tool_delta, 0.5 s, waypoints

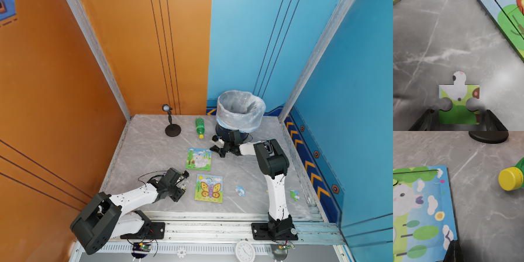R 93 879 573, -82 51 25, 28 0 96, 0. L -100 883 314, 29 90 31, 72 0 -69, 55. Camera 897, 0 77 64, 100 1 0

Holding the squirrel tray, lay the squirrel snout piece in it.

R497498501501499500500 L500500500500499500490
